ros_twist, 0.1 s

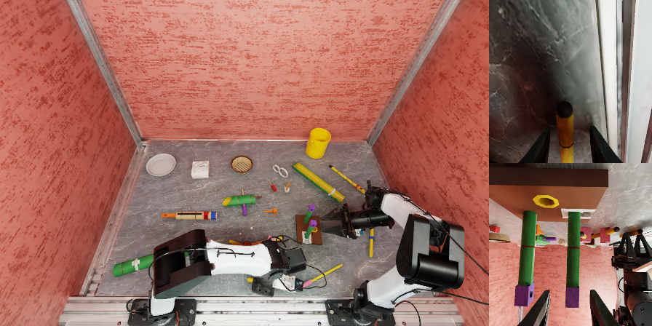R 243 -220 114, 8 85 -51, -100 8 -3, 36. L 82 -6 17, 0 4 -100, -98 21 1, 39. Camera -116 61 883, 63 -1 -77, 0 -100 1

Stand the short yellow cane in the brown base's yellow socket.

right_twist: {linear: {x: 0.000, y: 0.000, z: 0.000}, angular: {x: 0.00, y: 0.00, z: 0.00}}
right_gripper: {position: 0.036}
left_twist: {linear: {x: 0.000, y: 0.004, z: 0.002}, angular: {x: 0.00, y: 0.00, z: 0.00}}
left_gripper: {position: 0.038}
